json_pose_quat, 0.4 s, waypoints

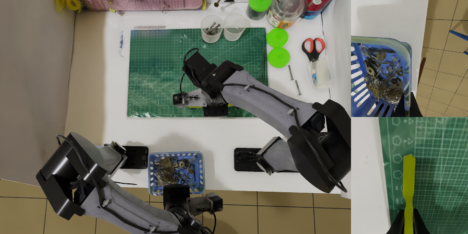R 163 -64 36, 0 1 -100, 100 5 1, 13. L -94 36 61, 31 5 -95, -95 -3 -32, 3. Camera -13 -8 844, 16 7 -98, 2 -100 -6
{"right": {"position": [0.163, -0.064, 0.036], "rotation": [0.003, -0.689, -0.725, -0.006], "gripper": 0.013}, "left": {"position": [-0.094, 0.036, 0.061], "rotation": [0.130, -0.713, 0.683, -0.096], "gripper": 0.003}}

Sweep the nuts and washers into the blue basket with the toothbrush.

{"right": {"position": [0.166, -0.066, 0.025], "rotation": [-0.008, -0.686, -0.728, -0.002], "gripper": 0.000}, "left": {"position": [-0.066, 0.025, 0.052], "rotation": [0.110, -0.701, 0.696, -0.111], "gripper": 0.000}}
